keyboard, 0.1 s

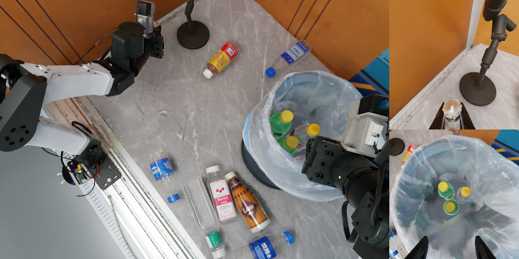R 237 443 100, 11 82 56, 97 4 -26, 56. L -116 614 502, 28 34 90, 96 -2 -29, 16. Camera 747, 0 96 30, 100 0 0

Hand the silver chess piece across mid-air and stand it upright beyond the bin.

R> r3 s6 i1 q1 L> d7 f3 s11 e2 x6
